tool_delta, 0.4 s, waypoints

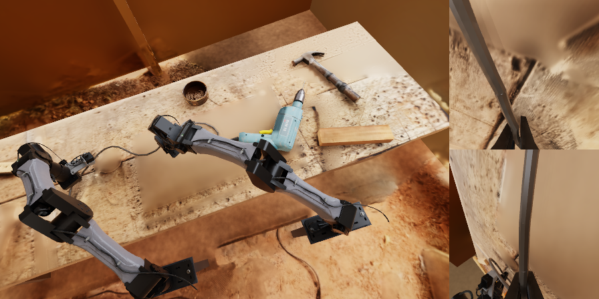R -312 775 364, -59 75 30, 53 64 -56, 7. L -681 839 250, -11 99 8, 69 13 -71, 7. Camera 855, -9 92 39, 99 10 0

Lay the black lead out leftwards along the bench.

R493540523489499502493 L506504499497502502493
